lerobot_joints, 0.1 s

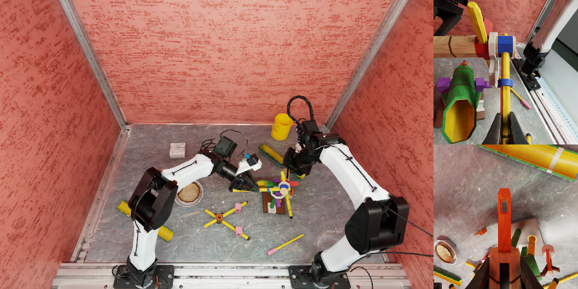R joints 8 93 84 -65 -12 38, 345 -219 174, 24 23 -94, -42 -85 -31, 28. L joints -38 114 86 -31 69 37, 254 -88 179, -43 -85 -32, -88 32 34, 10. Camera -116 61 883, 63 -1 -77, 0 -100 1
{"right_j1.pos": 8.5, "right_j2.pos": 92.8, "right_j3.pos": 84.3, "right_j4.pos": -64.9, "right_j5.pos": -11.7, "right_j6.pos": 37.9, "right_grip.pos": 29, "left_j1.pos": -37.6, "left_j2.pos": 114.4, "left_j3.pos": 85.9, "left_j4.pos": -30.6, "left_j5.pos": 68.9, "left_j6.pos": 36.6, "left_grip.pos": 11}

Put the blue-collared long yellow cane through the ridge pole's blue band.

{"right_j1.pos": 8.5, "right_j2.pos": 92.8, "right_j3.pos": 84.3, "right_j4.pos": -64.9, "right_j5.pos": -11.7, "right_j6.pos": 37.9, "right_grip.pos": 0, "left_j1.pos": -38.6, "left_j2.pos": 114.6, "left_j3.pos": 86.8, "left_j4.pos": -29.1, "left_j5.pos": 68.2, "left_j6.pos": 34.7, "left_grip.pos": 0}
